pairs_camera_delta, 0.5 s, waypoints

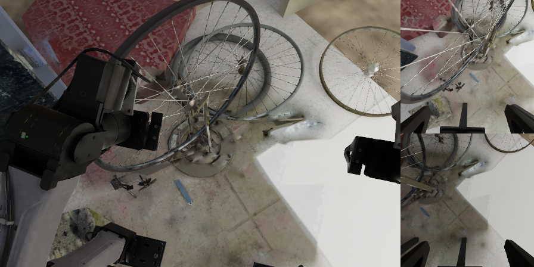R 343 45 515, 9 -7 99, 98 20 -7, 92. L -134 -21 528, 9 -11 99, 98 17 -7, 92. Camera 1194, 0 -41 -91

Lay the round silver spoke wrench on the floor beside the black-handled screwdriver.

L: position x=-142 y=+73 z=-2 rotation rx=-4.8 ry=-12.3 rz=-9.2
